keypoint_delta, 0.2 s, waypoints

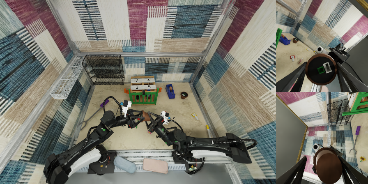R 44 578 289, -66 -26 70, -26 96 10, 77. L 6 577 291, 98 -7 21, 13 -59 -80, 72. Camera 897, -2 77 64, 100 2 0

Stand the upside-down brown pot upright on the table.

R513507486503498503504508506 L500496500493521536503472471
